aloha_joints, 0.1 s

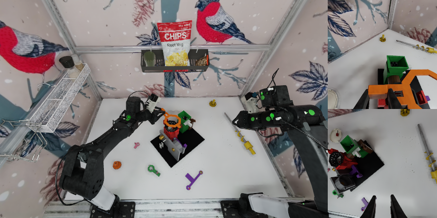R joints 4 75 96 -78 -9 11, 289 -260 303, 50 21 -84, -1 -97 -25, 22. L joints -17 95 66 4 37 10, 429 75 218, 52 -78 -35, -81 -58 10, 26. Camera -51 62 798, 65 0 -76, -1 -100 -1
[-0.294, 1.656, 1.147, 0.067, 0.638, 0.170, 0.29, 0.073, 1.315, 1.673, -1.368, -0.160, 0.195, 0.25]

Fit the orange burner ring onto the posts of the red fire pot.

[-0.284, 1.687, 1.101, 0.225, 0.552, 0.383, 0.00, 0.073, 1.316, 1.676, -1.370, -0.160, 0.194, 0.25]
